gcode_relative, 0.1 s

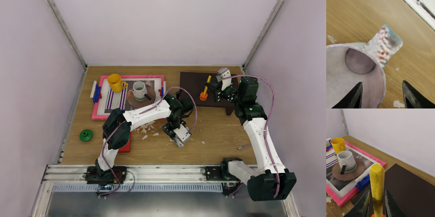R 330 -193 324, 75 60 -29, 63 -78 1, 10. L 166 -48 105, -23 -13 -96, -65 75 5, 35. Camera -173 16 950, 51 0 -86, 0 -100 0

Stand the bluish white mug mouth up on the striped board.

T1 G91 G1 X0.0 Y0.0 Z0.0 A0.0 B0.0 C0.0 S0.0
T2 G91 G1 X-1.9 Y-0.6 Z-6.0 A0.1 B0.1 C-0.1 S34.5
